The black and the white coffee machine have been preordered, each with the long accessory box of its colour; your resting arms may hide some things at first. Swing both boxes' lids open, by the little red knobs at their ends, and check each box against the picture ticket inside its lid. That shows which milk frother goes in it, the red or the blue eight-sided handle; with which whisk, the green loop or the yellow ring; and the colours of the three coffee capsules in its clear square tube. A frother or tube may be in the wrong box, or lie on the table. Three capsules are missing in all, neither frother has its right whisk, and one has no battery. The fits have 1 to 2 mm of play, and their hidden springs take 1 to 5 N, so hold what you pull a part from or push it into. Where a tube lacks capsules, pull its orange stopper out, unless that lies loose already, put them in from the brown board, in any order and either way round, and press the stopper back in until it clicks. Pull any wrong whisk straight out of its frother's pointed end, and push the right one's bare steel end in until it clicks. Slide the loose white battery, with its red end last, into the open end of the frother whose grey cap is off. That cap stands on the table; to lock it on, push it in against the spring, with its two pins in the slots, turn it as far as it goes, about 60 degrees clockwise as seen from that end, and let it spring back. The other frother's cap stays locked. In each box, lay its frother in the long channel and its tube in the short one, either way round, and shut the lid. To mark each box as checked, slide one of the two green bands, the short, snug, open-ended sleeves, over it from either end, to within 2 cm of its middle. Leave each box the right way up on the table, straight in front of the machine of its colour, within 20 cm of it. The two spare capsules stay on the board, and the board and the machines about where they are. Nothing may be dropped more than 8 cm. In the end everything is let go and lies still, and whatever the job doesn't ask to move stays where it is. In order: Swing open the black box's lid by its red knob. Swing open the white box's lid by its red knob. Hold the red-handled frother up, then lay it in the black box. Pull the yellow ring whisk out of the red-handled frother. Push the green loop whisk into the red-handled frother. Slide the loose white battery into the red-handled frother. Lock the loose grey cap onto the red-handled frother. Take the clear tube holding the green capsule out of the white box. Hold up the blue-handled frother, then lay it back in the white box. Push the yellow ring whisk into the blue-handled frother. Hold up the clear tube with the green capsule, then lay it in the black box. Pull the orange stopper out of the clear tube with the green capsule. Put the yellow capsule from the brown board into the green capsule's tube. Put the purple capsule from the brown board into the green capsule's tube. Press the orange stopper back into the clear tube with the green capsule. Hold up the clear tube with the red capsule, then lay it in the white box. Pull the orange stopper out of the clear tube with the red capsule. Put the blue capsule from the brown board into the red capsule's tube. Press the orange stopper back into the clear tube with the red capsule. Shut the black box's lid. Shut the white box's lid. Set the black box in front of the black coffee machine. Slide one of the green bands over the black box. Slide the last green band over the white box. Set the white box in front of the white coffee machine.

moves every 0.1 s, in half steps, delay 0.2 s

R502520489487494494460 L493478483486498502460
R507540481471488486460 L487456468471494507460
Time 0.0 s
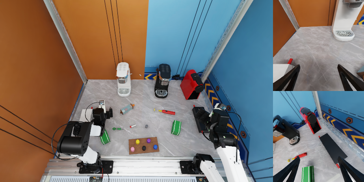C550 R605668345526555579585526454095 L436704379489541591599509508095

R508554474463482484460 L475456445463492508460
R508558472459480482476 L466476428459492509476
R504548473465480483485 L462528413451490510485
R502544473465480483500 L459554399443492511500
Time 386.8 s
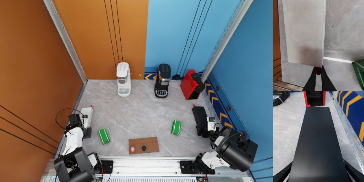C550 R623718345502563578600500497094 L410714330484594529599515508012

L509504492
L509502494
L508502497
L508502499
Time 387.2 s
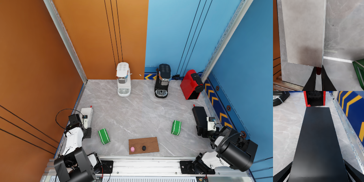C550 R623718345502563578600500497094 L410714329484595527599514509012

L506500499
L504498501
L505498503
L503498506
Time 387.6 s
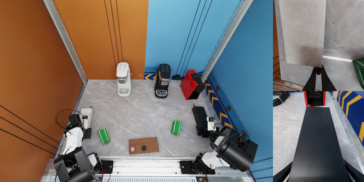C550 R623718345502563578600500497094 L411715328485596525599513509012

L503496508
L503496508
L503498506502502500540
L501496506502502502540
L499496508504502501540
L493492519509500505540
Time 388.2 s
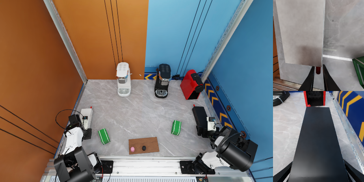C550 R623718345502563578600500497094 L412715326487597521599511508052

L491492522511500504540
L491492522511500504521
L491492518509500505500
L494494513507500503500
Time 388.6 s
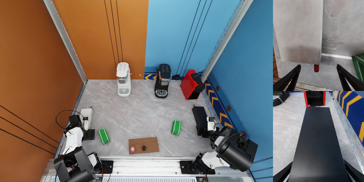C550 R623718345502563578600500497094 L412715326486596522599512508094

L497496509
L499498504
hold
hold
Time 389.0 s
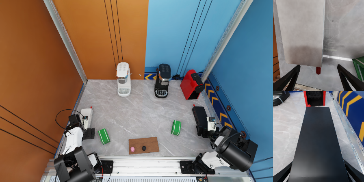C550 R623718345502563578600500497094 L411715328485596525599513508094

L507472491
L509444482
L521420480501514494500
L531414479502526489500
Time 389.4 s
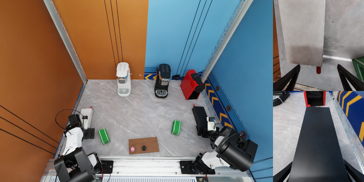C550 R623718345502563578600500497094 L411709328484595528599515508094

L547446474499540482500
L554476473498548478500
L561498476500552478500
L560504484504556477500
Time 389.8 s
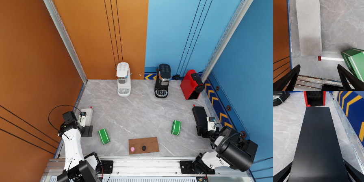C550 R623718345502563578600500497094 L415699327493593535599510493094

L559502490509556478500
L560504492511556478500
L562506492511558478500
L564508492511558478500
